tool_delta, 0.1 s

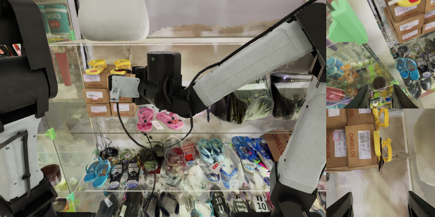R -86 143 543, -47 1 88, 8 -100 5, 56. L -381 52 450, 3 60 80, 93 28 -24, 25. Camera 336, 0 41 91, 100 1 0

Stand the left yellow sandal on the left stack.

R467499472500503504501 L500500500500500500499
